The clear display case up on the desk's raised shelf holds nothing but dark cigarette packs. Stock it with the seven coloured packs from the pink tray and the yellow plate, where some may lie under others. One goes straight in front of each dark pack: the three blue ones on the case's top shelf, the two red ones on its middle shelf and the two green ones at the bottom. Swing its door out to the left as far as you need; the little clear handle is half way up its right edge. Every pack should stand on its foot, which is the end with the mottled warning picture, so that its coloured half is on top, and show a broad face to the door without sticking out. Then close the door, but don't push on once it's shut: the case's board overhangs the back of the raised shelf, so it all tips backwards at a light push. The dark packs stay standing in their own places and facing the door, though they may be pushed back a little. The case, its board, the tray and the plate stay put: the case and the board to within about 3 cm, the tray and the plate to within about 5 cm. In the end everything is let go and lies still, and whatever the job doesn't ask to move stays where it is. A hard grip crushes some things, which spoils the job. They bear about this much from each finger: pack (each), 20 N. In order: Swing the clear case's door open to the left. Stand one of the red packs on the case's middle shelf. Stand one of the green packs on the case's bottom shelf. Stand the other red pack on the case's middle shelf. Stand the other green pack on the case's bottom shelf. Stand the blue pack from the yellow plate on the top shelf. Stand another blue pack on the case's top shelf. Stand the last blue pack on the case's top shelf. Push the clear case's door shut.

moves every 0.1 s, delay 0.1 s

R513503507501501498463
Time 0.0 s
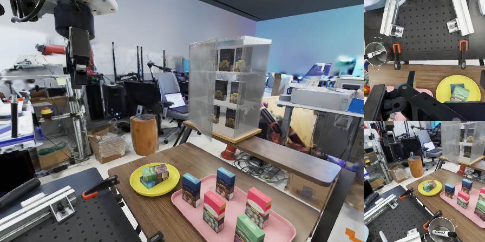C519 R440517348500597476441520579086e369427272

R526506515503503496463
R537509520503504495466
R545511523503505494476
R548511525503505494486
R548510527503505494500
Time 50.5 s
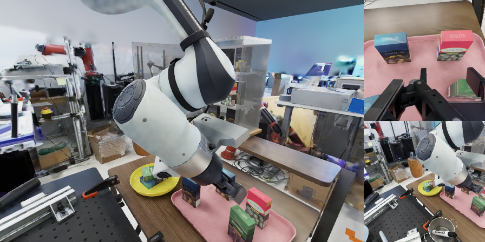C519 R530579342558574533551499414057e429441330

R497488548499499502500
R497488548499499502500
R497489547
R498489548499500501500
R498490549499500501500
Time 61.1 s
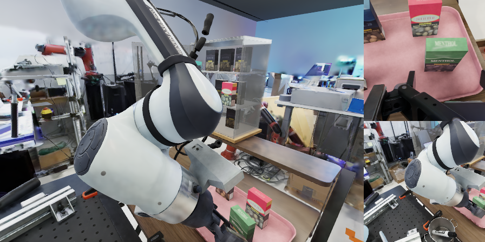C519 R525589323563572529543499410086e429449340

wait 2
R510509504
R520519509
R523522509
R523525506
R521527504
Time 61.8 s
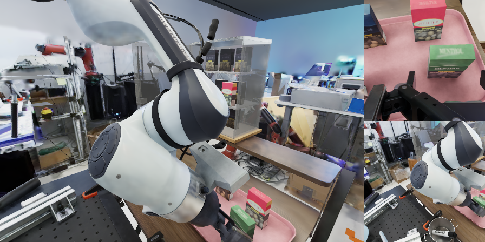C519 R528591326562572530543501410086e431451341

R516524503
R513520502
R508514500499500499481
R506509499499500499481
R504506499500500499484
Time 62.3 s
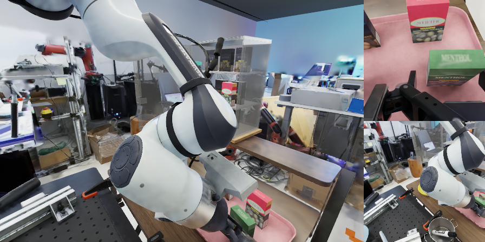C519 R533597328562573530543500410079e435458344

R503505499500500499494
R502504499
R502504499
R501504499
R501503499
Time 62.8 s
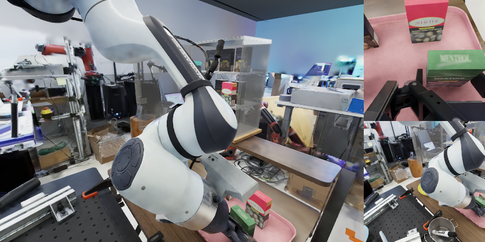C519 R533598328562572530543500410067e435459345

R501502500
hold
hold
R500499501500500500490
R499499501500500500490
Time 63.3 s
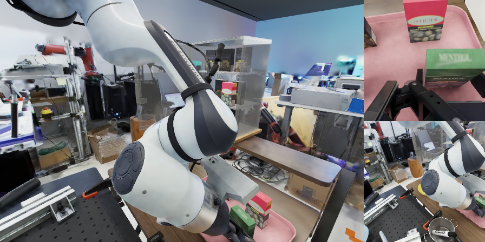C519 R534599327563572530543500410066e435460346

R499499500500500500492
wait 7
R499492500
R499485500
R494466498
R488449496
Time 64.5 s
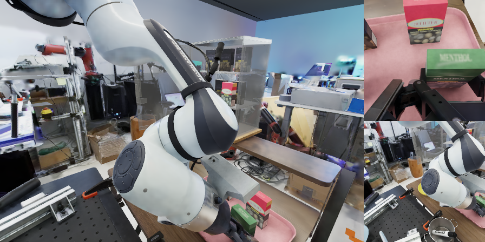C519 R535597328563572529543499410058e435459345

R486454497
R486466499
R487481500502499502500
R489491499
R491496498
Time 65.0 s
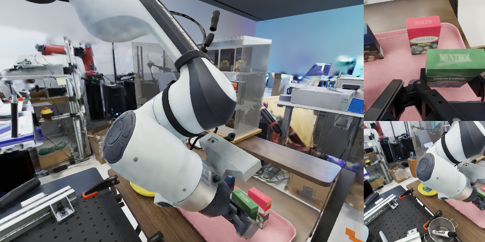C519 R533586327564571529542500409058e430451341

R493497499
R496496499
R498495500
R499496500
R500497499
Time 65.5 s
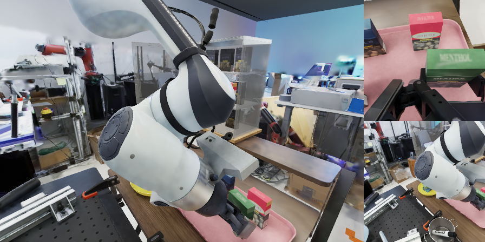C519 R531585327562572530543500410058e430449339

hold
R501501498
R502501499
R502502499
R502502499
R502502500
R501502500
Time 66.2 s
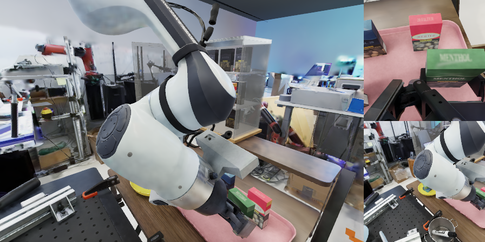C519 R531585326563572530543500410058e429448338

R501502501
R501502501
R501497516498499501500
R501492530496497502500
R501487542494496503500
R500487539496497503500
R498485541496499502500
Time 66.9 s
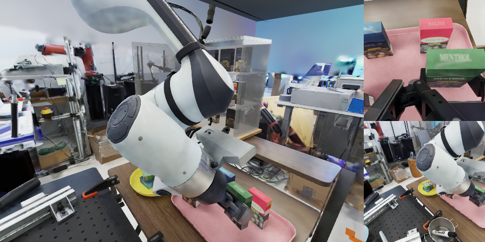C519 R531583333561574529547496412058e428447339

R495484541496500502500
R494484544495500501500
R494487537497500501500
R493486538497501501500
R492486538497502501500
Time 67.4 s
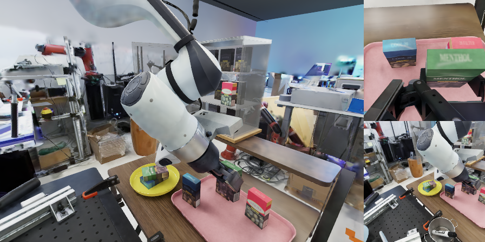C519 R530578347559576526550491414058e422446340

R492483543496502500500
R493486537497502500500
R492486539
R491486540498502500500
R490484543498502500500
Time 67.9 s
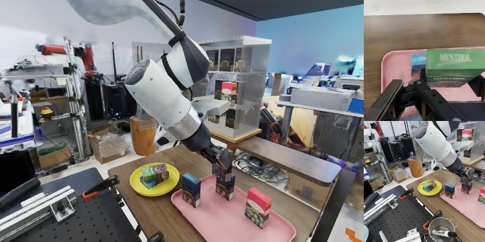C519 R528573359560577523550487414058e418446342

R491487536
R491487539
R490487540
R490485545500503500500e492505508
R491488537e493505507
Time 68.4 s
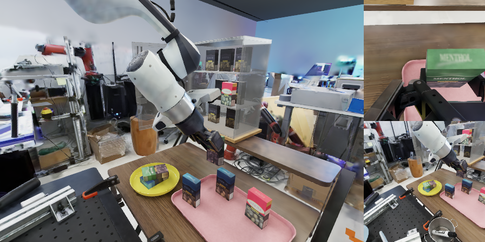C519 R525568374560577521550485415058e416446344

R493489539502502500500
R493490541503500500500
R494489545504500501500
R495492536503500501500
R501492538506499501500
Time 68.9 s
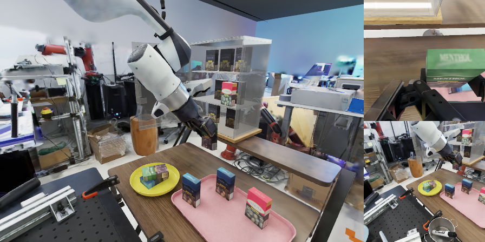C519 R523563389560576524551486415058e416447344

R505493540508497501500
R506494543509496501500
R504496537508496501500
R507500534508497502500
R508503530507497502500
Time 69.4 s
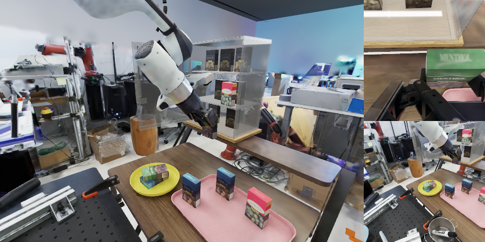C519 R526558402559574532556491417058e420447343

R509505527506497502500
R509507523506498502500
R506509521505499502500
R503511519504499502500
R501513518503499502500
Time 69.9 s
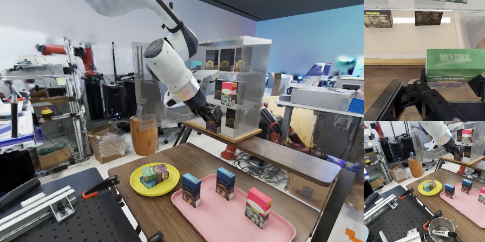C519 R530556408558572539559496420058e425448341

R501515518503500502500
R501516517503500502500
R502517517503500502500
R500518515503500503500
R499518513502500503500
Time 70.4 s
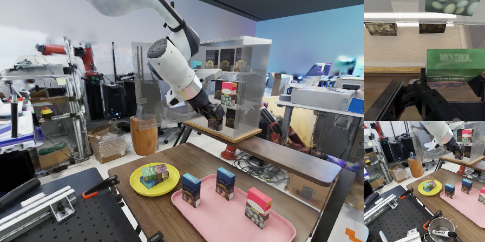C519 R532555411557571541561497421058e427449341

R497518510502501503500
R496517509501501503500
R495517509501501503500
R495517509501501503500
R496515507
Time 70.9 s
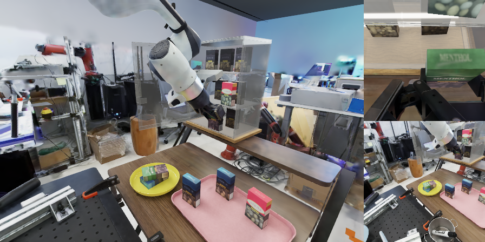C519 R533555412557571542561498421058e428449341

R498511504
R500506502
hold
R500497500
R500496499
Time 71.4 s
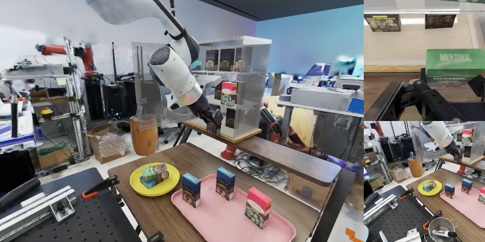C519 R532560414555572542560500420058e429452343

R500497499
R499498498
R499498498
R499498498
R499498498
R499498498
R498498498
R498498499
R498499499
R497499499
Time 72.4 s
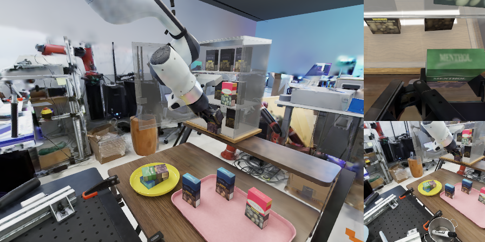C519 R532559414556572542560500420058e429452343

R497500499
R497500498
R497501498
R498501499
hold
hold
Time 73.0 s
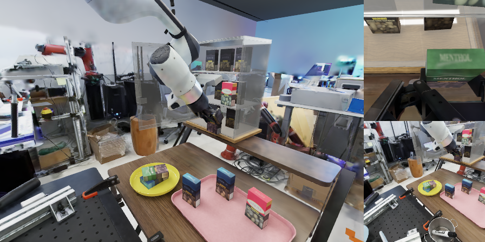C519 R532559414556572542560500420058e430452342

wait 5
R513499508
R523498515
R532498521
R536499520502503500500
R538504517503504500500e545536492
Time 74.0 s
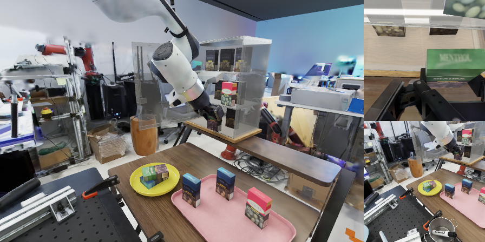C519 R534557418555572542563498422058e435453340

R535510515502504500500
R530513514501503500500
R528512514501503500500
R528511514502502500500
R527509514503502500500
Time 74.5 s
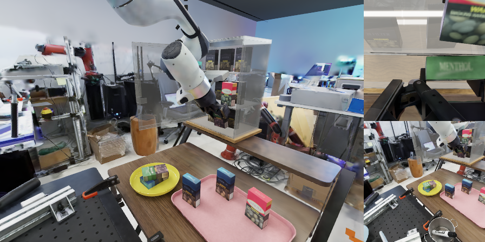C519 R540557421555573541562498421058e445460337

R526508514503502500500
R524509512503502499500
R520512507502503500500
R516513503502503500500
R512512501501503500500e505517506
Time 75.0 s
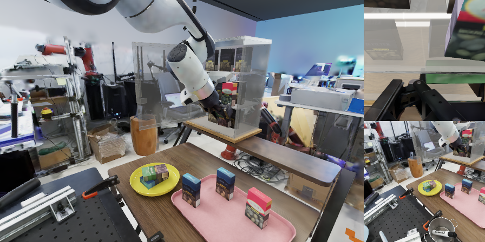C519 R543558425555572543562499422058e450465337

R511510500
R511508501
R511508501
R511508501
R509508500
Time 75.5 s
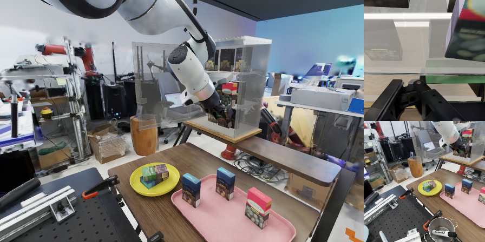C519 R544559425555572542562499421058e450467338

R507506500
R504503500
hold
R500497500
R499497500
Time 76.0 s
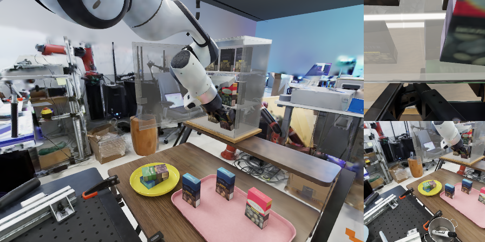C519 R546561425556571542560499420058e451470339

R498498499
R498499499
R498500499
R498500498
R498500499
R498500499
R498500499
R493497496
R488495493
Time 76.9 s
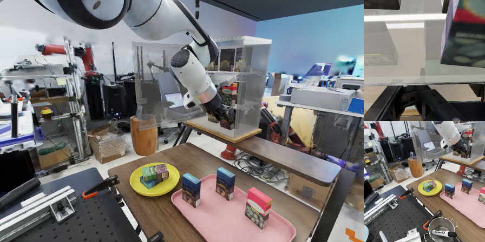C519 R547561425557571542560500420058e451470339

R479494488
R472494485
R465493480
R459494476
R453494471501499503500
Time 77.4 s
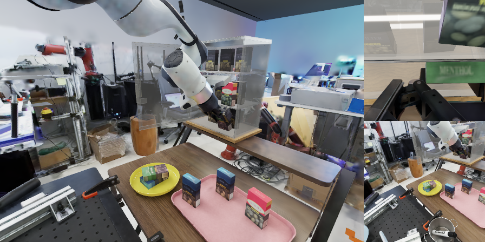C519 R542560422558570540559497419058e441462343

R450495468502499503500
R452506469502493504500
R454517472501487504500
R462520477501486504500
R471527483499481505500
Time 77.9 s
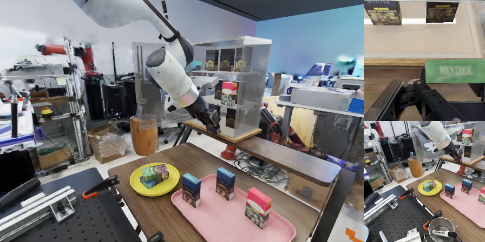C519 R528562412555572542562498422058e424452346

R477531491499477505500
R480535497496474506500
R480538501495474507500
R479538504492476508500
R479537506491479508500
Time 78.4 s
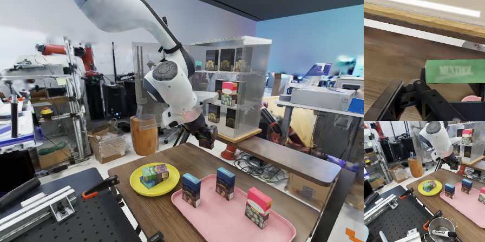C519 R522576407538579549580498440058e426451343

R482531507492484507500
R484529507494488506500
R486526506495491505500
R489524505496493505500
R491520505497494504500
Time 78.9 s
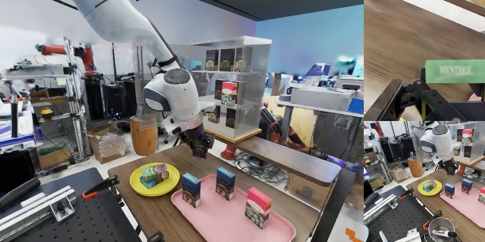C519 R517586407525586545589498454058e429453344

R493517505498495504500
R494515506498495503500
R495514507498495503500
R495514508498495503500
R496514508498496503500
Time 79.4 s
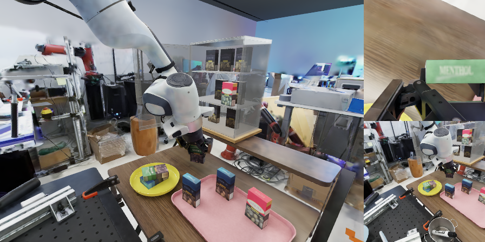C519 R515590406521589542591498458058e430455346

R497511508499496502500
R498509508500497502500
R499506508
R500505509
R500504508
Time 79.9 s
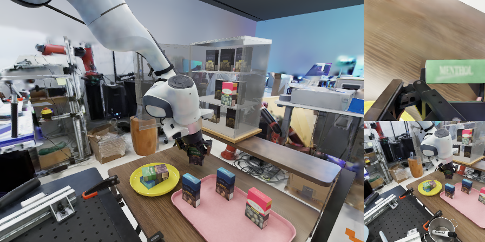C519 R514593406519590540591499459058e430457346

R500504508
R501504506
R501504504
R502502502
R501501500
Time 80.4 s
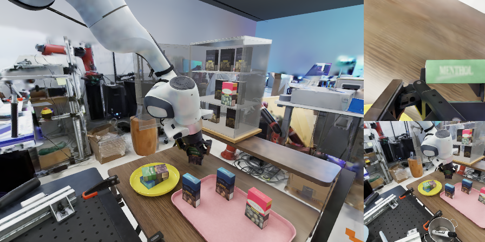C519 R513594408517590541592500461058e430458347

hold
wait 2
R500504500
R500508500
R500512500
R499513501
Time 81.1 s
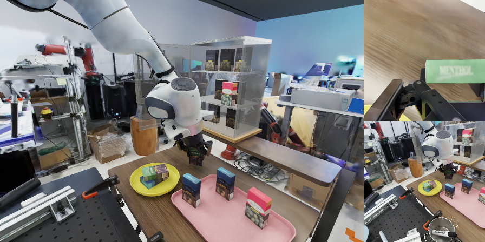C519 R514595408517590541592500461058e431459347

R499513502
R499511503
R500510503
R500510503
R501507503
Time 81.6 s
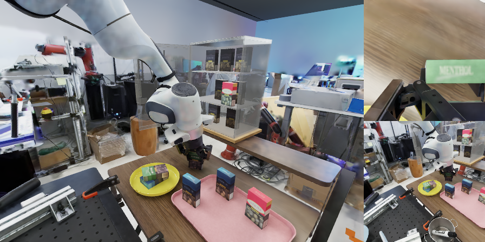C519 R513599408516590540592501461058e432461348

R501505502
R500504502
R499504502
R499504502
R499504501
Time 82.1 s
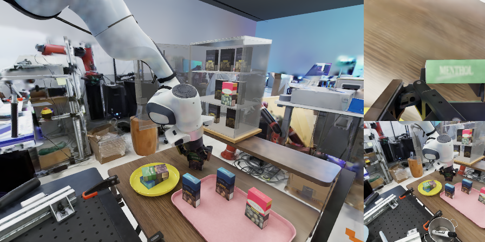C519 R514599408516590541592501461058e432462349

R499504501
R499504500
R499504500
R499504499
R499504499
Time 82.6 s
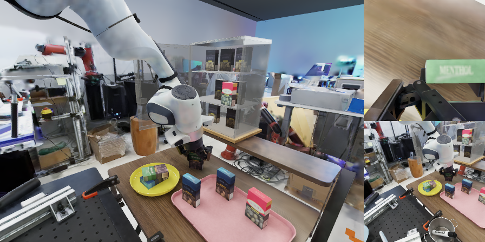C519 R514599408517589542592501461058e433462348

R499504499
R499504499
R499503499
R499503499499500500529
R499503499499500500529
R499503499499500500527
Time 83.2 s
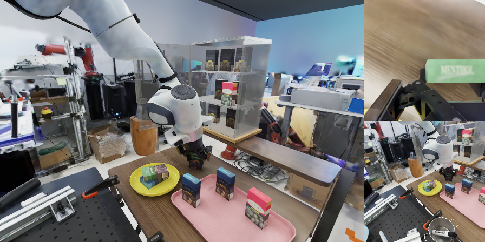C519 R513600408517589542592501461064e433462349

R502499500500500499517
R504494501501501499508
R503492501
R502493501
R500494499
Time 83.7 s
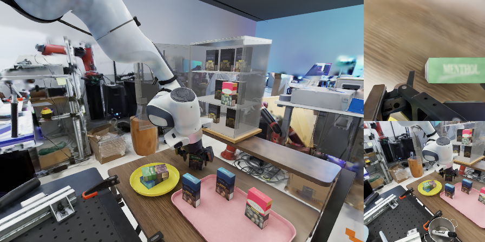C519 R514602408517590541592500461086e433463349

R499495499
R498496499
R498496499
R497497498
R497498498
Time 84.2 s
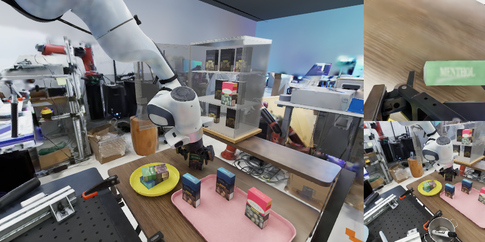C519 R514601409518589542592500461086e433463349

R496500497
R496500497
R497501498
R498500500
hold
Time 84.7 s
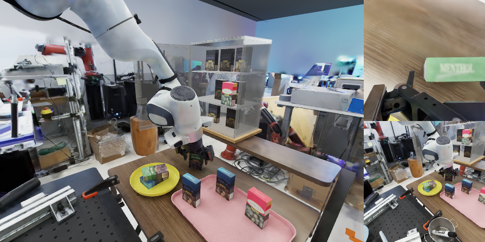C519 R514600408518589541592500461086e433462348

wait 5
R495488490506500498500
R491476480512500497500
R489468472517500495500
R490463468519500493500
R490465471521499492500
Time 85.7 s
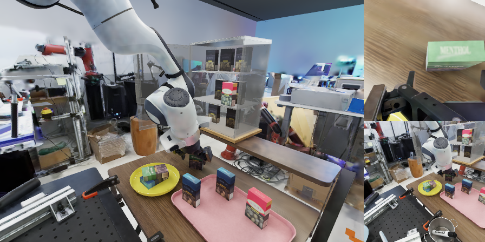C519 R512596404521584551592502460086e434457344

R489471475520499491500
R492483484516499492500
R495494493512500493500
R498502500509500494500
R501506504507500494500
